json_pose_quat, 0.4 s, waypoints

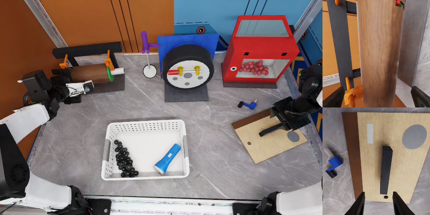R 300 -387 93, 11 3 -99, -90 -41 -11, 43. L 460 393 143, 87 -6 -48, -49 -7 -87, 98. Camera -5 -11 720, 50 7 -86, 3 -100 -6
{"right": {"position": [0.300, -0.387, 0.093], "rotation": [0.041, -0.840, 0.540, -0.040], "gripper": 0.043}, "left": {"position": [0.460, 0.393, 0.143], "rotation": [0.326, -0.619, 0.599, -0.389], "gripper": 0.098}}

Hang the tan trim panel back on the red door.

{"right": {"position": [0.290, -0.389, 0.090], "rotation": [0.022, -0.833, 0.553, -0.015], "gripper": 0.042}, "left": {"gripper": 0.099}}
